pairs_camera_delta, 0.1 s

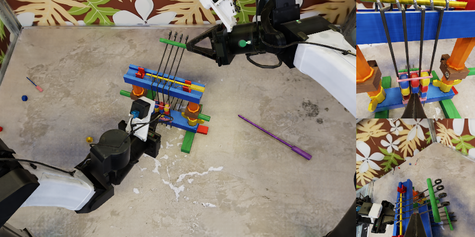R 31 -154 604, -89 2 46, 38 -53 76, 0. L -53 -3 698, 47 -63 62, 88 42 -24, 0. Camera 720, -1 -48 -88

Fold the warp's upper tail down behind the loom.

R: position x=-6 y=-10 z=+3 rotation rx=-1.3 ry=-2.4 rz=+1.8 | L: position x=+0 y=+0 z=+0 rotation rx=+0.1 ry=+0.0 rz=-0.1
